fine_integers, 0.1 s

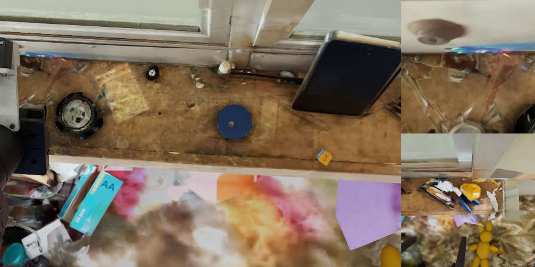R 271 -275 319, 47 0 -88, -1 -100 -1, 93. L 332 313 21, 54 -1 -84, -1 -100 0, 42. Camera 238 105 726, 12 0 -99, 7 -100 1
27138,-27539,31938,-30454,166,-7522,9320,33202,31273,2055,30074,-113,8846,4192

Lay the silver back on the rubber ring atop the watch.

27126,-27538,31948,-30455,167,-7524,9320,32411,30966,1239,30078,-63,8617,4126
